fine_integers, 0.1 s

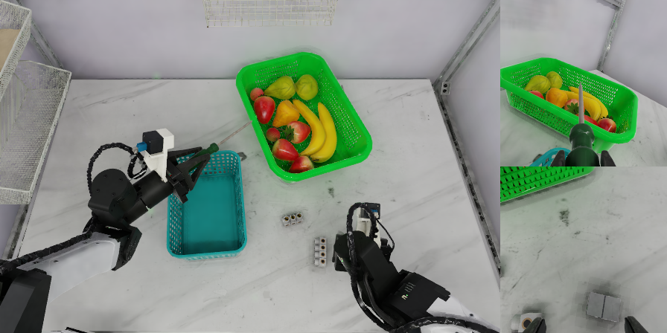R 240 -212 74, 72 -7 -70, -9 -100 1, 56. L 368 114 207, 66 -75 -2, -72 -65 24, 22. Camera 23 18 799, 48 0 -88, 0 -100 1
24027,-21205,7429,28497,-1294,12079,5575,36773,11435,20738,17594,-5464,15391,2230

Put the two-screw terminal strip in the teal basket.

22368,-21538,7496,28773,-1433,11289,5588,36772,11434,20738,17589,-5477,15389,0
